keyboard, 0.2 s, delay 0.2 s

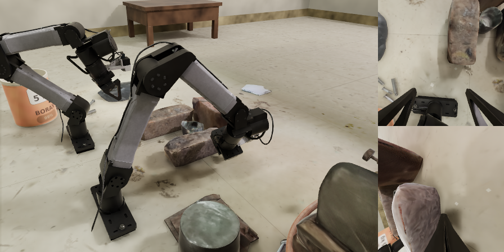R 107 537 785, -12 79 60, 40 59 -70, 0. L -281 393 959, 34 91 25, 55 2 -84, 92. Camera 568, 0 49 87, 100 0 0

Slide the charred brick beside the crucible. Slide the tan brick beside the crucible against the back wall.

R> a9 r3 w8 i1 q1 j1
